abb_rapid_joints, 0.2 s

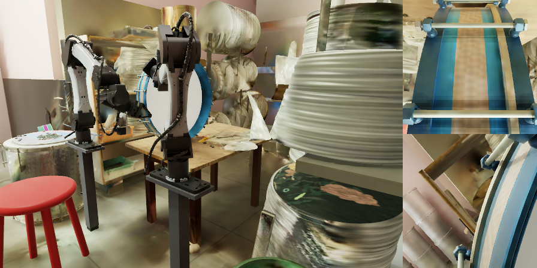R joints 56 73 40 47 -14 44, 191 54 361, 31 92 23, 77 -10 -63, 16. L joints -90 86 54 -51 -63 96, 149 51 167, 89 -6 -45, 5 100 -4, 71. Camera -487 -828 325, 73 64 -22, 66 -75 0
T_ROB_R: MoveAbsJ [56.4,72.9,39.8,46.9,-14.2,44.2], vmax, fine, tool0;
T_ROB_R: g_MoveTo 16.3;
T_ROB_L: MoveAbsJ [-90.3,85.8,53.5,-50.5,-63.1,95.7], vmax, fine, tool0;
T_ROB_L: g_MoveTo 70.6;

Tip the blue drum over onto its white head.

T_ROB_R: MoveAbsJ [55.5,76.0,52.0,25.9,-20.3,38.8], vmax, fine, tool0;
T_ROB_R: g_MoveTo 0.0;
T_ROB_L: MoveAbsJ [-88.6,85.7,52.7,-38.4,-63.7,93.0], vmax, fine, tool0;
T_ROB_L: g_MoveTo 29.8;
